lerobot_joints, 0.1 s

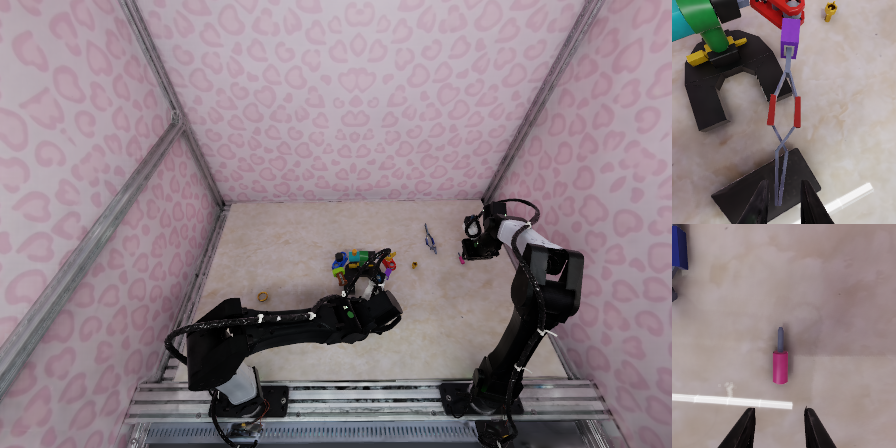R joints -13 112 83 -46 -4 -17, 415 -389 61, 26 2 -97, 7 -100 0, 32. L joints -69 91 59 -25 -26 -36, 207 -29 116, 58 -29 -76, -42 -91 2, 22. Camera -133 67 872, 66 0 -75, -1 -100 -1
{"right_j1.pos": -13.3, "right_j2.pos": 111.8, "right_j3.pos": 82.8, "right_j4.pos": -45.9, "right_j5.pos": -4.1, "right_j6.pos": -16.7, "right_grip.pos": 35, "left_j1.pos": -68.9, "left_j2.pos": 90.5, "left_j3.pos": 58.8, "left_j4.pos": -25.4, "left_j5.pos": -26.4, "left_j6.pos": -36.2, "left_grip.pos": 24}

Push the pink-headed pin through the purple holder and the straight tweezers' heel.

{"right_j1.pos": -12.9, "right_j2.pos": 114.4, "right_j3.pos": 81.6, "right_j4.pos": -42.5, "right_j5.pos": -4.2, "right_j6.pos": -16.4, "right_grip.pos": 34, "left_j1.pos": -68.9, "left_j2.pos": 90.5, "left_j3.pos": 58.8, "left_j4.pos": -25.4, "left_j5.pos": -26.4, "left_j6.pos": -36.2, "left_grip.pos": 24}
